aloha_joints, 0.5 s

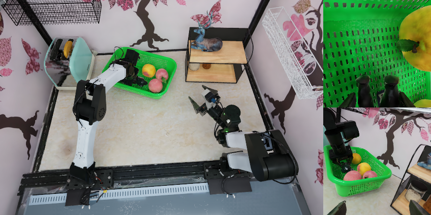R joints 5 73 5 70 -29 -14, 304 -197 182, 83 55 4, 52 -81 27, 77. L joints -23 136 110 -39 -15 -80, 530 128 41, 48 9 -87, 78 -49 38, 50. Camera -140 -16 882, 48 -2 -88, -7 -100 -1
[-0.402, 2.378, 1.925, -0.684, -0.270, -1.404, 0.53, 0.084, 1.272, 0.089, 1.230, -0.509, -0.245, 0.82]

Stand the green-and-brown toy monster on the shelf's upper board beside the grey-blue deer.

[-0.399, 2.298, 1.962, -0.746, -0.218, -1.364, 0.08, 0.115, 1.279, 0.082, 1.277, -0.494, -0.270, 0.81]
